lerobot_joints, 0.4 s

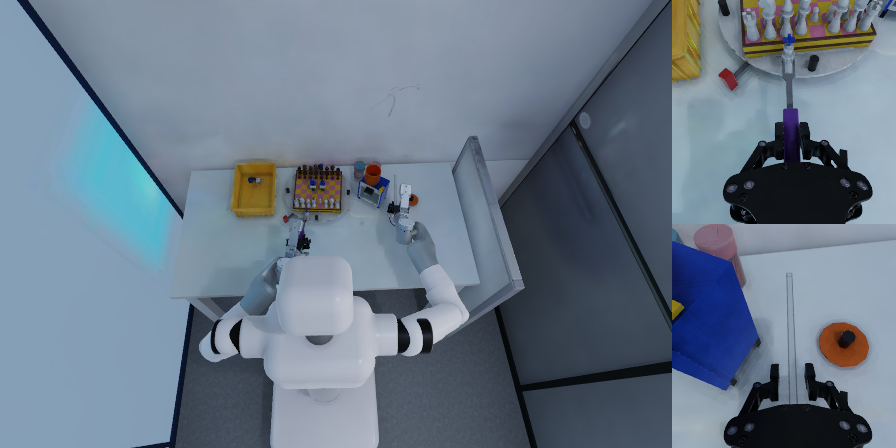R joints 29 38 -36 -82 62 28 -29, 617 -304 49, 82 -5 -58, -6 -100 0, 26. L joints -6 24 38 -124 -53 46 56, 435 91 100, 80 -11 -58, -14 -99 0, 16. Camera -175 -29 1339, 47 -1 -88, 0 -100 1
{"right_j1.pos": 28.8, "right_j2.pos": 38.1, "right_j3.pos": -36.3, "right_j4.pos": -82.0, "right_j5.pos": 61.8, "right_j6.pos": 28.1, "right_j7.pos": -28.7, "right_grip.pos": 37, "left_j1.pos": -5.6, "left_j2.pos": 24.1, "left_j3.pos": 38.1, "left_j4.pos": -124.1, "left_j5.pos": -53.2, "left_j6.pos": 45.6, "left_j7.pos": 55.6, "left_grip.pos": 23}

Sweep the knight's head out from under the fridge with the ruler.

{"right_j1.pos": 28.8, "right_j2.pos": 38.1, "right_j3.pos": -36.3, "right_j4.pos": -82.0, "right_j5.pos": 61.8, "right_j6.pos": 28.1, "right_j7.pos": -28.7, "right_grip.pos": 37, "left_j1.pos": -4.8, "left_j2.pos": 26.1, "left_j3.pos": 39.3, "left_j4.pos": -122.2, "left_j5.pos": -51.3, "left_j6.pos": 42.1, "left_j7.pos": 52.5, "left_grip.pos": 1}
